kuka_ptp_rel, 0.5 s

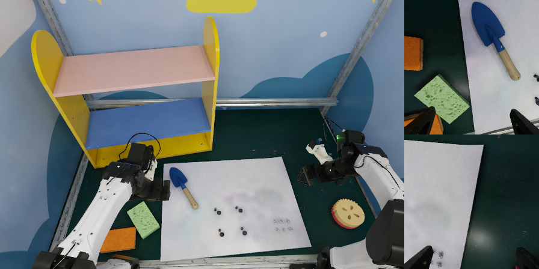R joints -13 83 63 -57 -18 -25, 293 -323 118, 27 25 -93, 26 -95 -18, 92. L joints -12 69 56 -60 8 -9, 237 232 130, 23 -20 -95, -8 -98 18, 92. Camera -123 97 875, 64 -3 -77, -3 -100 2

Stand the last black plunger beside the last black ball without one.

R: GRIP(92.2)
L: PTP_REL {A1 3.69, A2 0.63, A3 -1.70, A4 1.45, A5 1.19, A6 3.62}
L: GRIP(91.9)
